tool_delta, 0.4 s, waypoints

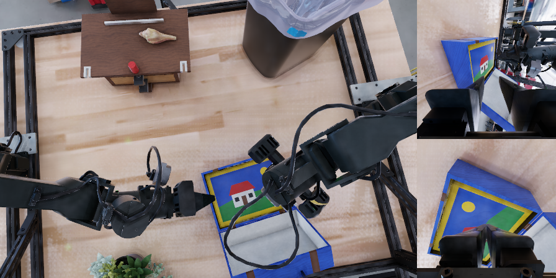R 145 608 9, -24 95 -22, 66 0 -75, 0. L -3 586 -27, 91 41 7, 40 -91 13, 27. Camera 697, 0 98 18, 100 0 0

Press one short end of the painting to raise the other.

R500505501499501499500 L500500500500500500501
